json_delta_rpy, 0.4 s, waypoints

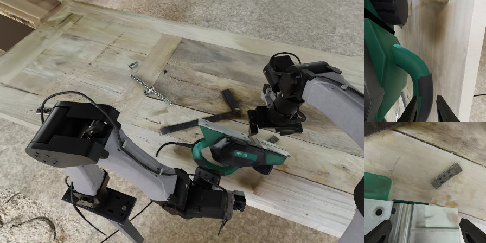R 321 -103 126, 10 5 -99, 34 -94 -2, 92. L 171 6 41, 76 -22 -61, -62 -1 -78, 27. Camera -118 -1 705, 55 20 -81, 34 -94 0

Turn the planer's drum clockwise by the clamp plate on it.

{"right": {"position": {"x": -6.0, "y": 2.3, "z": -20.5}, "rotation": {"roll": -1.7, "pitch": 2.4, "yaw": -0.7}}, "left": {"position": {"x": 0.6, "y": 5.9, "z": -6.8}, "rotation": {"roll": 1.2, "pitch": 0.6, "yaw": 0.1}}}
